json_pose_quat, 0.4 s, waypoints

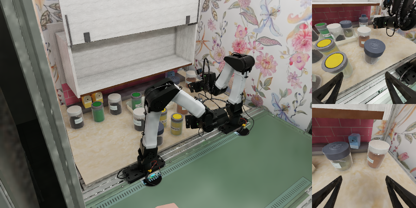R 375 -330 96, 95 -15 -29, -14 -99 3, 92. L 50 -43 126, 82 -39 -42, -42 -91 3, 92. Camera -668 694 866, 69 -47 -54, -56 -83 0
{"right": {"position": [0.375, -0.330, 0.096], "rotation": [0.055, 0.802, -0.048, 0.593], "gripper": 0.092}, "left": {"position": [0.050, -0.043, 0.126], "rotation": [0.126, 0.825, -0.175, 0.523], "gripper": 0.092}}

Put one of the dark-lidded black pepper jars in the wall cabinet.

{"left": {"position": [0.043, -0.080, 0.103], "rotation": [0.144, 0.814, -0.221, 0.517]}}
